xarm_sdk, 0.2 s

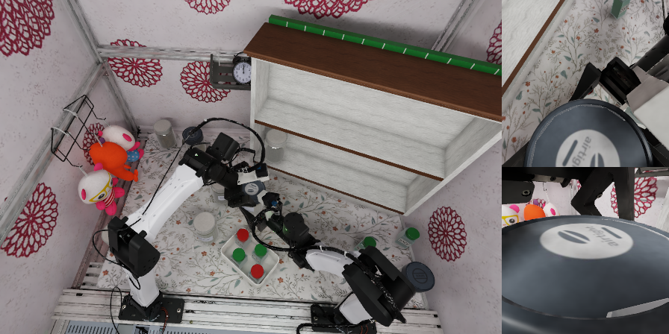R 316 1 192, 68 73 -6, 73 -68 0, 86. L 319 5 246, 5 -64 -77, -100 -8 0, 87. Camera -91 -3 982, 57 2 -82, 5 -100 1
right.set_servo_cartesian([315.6, 1.1, 192.2, 178.2, -86.5, 49.0])
right.set_gripper_position(783)
left.set_servo_cartesian([319.4, 4.5, 246.2, -180.0, -39.6, -85.5])
left.set_gripper_position(796)

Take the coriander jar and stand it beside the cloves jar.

right.set_servo_cartesian([315.5, 0.1, 191.2, 178.2, -86.5, 49.0])
right.set_gripper_position(671)
left.set_servo_cartesian([319.6, 4.2, 246.4, -179.9, -39.8, -85.6])
left.set_gripper_position(850)
